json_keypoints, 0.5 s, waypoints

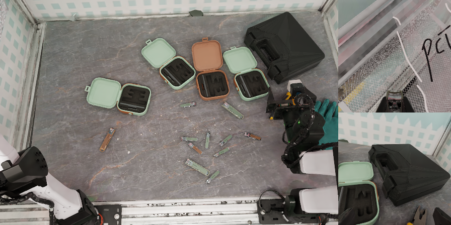R 353 -317 103, 98 -6 -19, -2 -98 18, 91. L 349 523 390, 44 59 -68, 69 -71 -16, 17. Camera -20 47 880, 37 1 -93, -3 -100 -2
{"right": {"points": [235.4, -310.1, 125.6, 354.3, -262.7, 92.8, 351.8, -371.4, 113.1]}, "left": {"points": [295.5, 452.7, 471.1, 361.7, 509.9, 386.9, 336.0, 536.4, 393.0]}}

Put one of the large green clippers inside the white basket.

{"right": {"points": [235.4, -310.1, 125.7, 354.3, -262.7, 93.0, 351.8, -371.4, 113.3]}, "left": {"points": [294.0, 454.9, 476.0, 358.1, 518.6, 396.1, 341.3, 535.3, 399.5]}}
